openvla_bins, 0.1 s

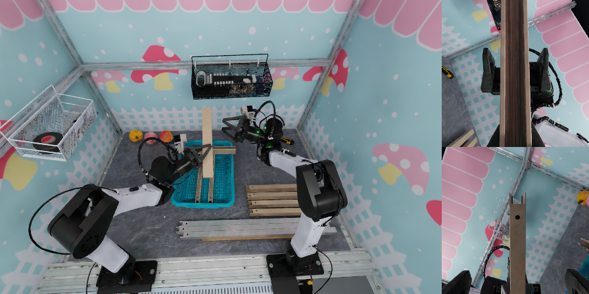R 17 -85 708, -95 -30 6, -2 29 96, 84. L -47 4 678, 79 -57 20, 3 -29 -96, 20. Camera 795, 1 -66 -76

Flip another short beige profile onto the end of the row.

127 128 128 128 128 128 230 128 128 128 128 128 128 0
